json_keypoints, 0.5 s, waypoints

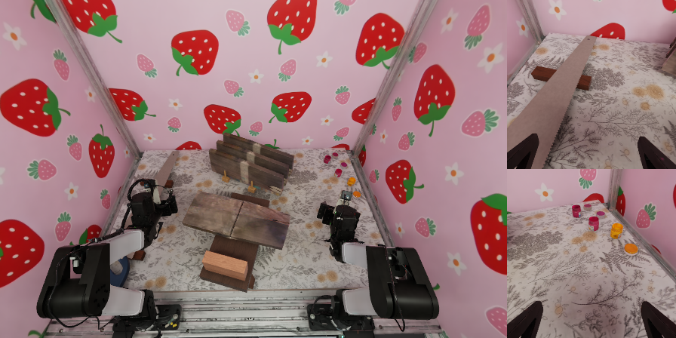R 354 -360 97, 87 -29 -40, -31 -95 0, 97. L 386 335 113, 88 11 -47, 13 -99 2, 95. Camera -122 -29 871, 66 0 -75, 0 -100 0
{"right": {"points": [249.5, -325.3, 146.0, 372.1, -304.2, 97.5, 335.4, -415.1, 97.2]}, "left": {"points": [280.8, 322.6, 169.5, 393.5, 278.2, 114.4, 378.4, 392.3, 111.7]}}

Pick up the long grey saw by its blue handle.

{"right": {"points": [239.7, -314.5, 146.6, 343.8, -258.0, 90.8, 359.5, -358.4, 116.9]}, "left": {"points": [226.0, 388.5, 194.7, 328.6, 383.9, 116.3, 286.6, 469.7, 114.6]}}
